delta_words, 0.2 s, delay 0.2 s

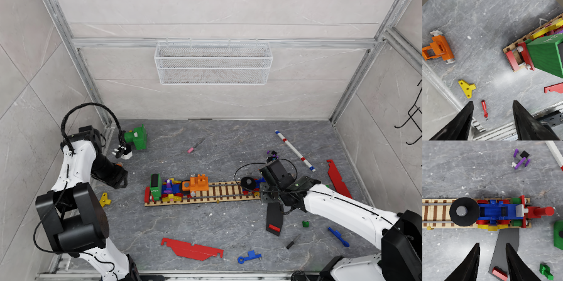R 214 779 412, -4 86 51, 100 0 8, 39. L -326 746 428, 13 99 10, 89 -7 -44, 60. Camera 888, 1 77 64, 100 -1 0

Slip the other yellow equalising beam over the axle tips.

R tipaway 0 open 1 L left 59 down 48 near 8 tipnear 5 ccw 13 tipleft 5 open 1
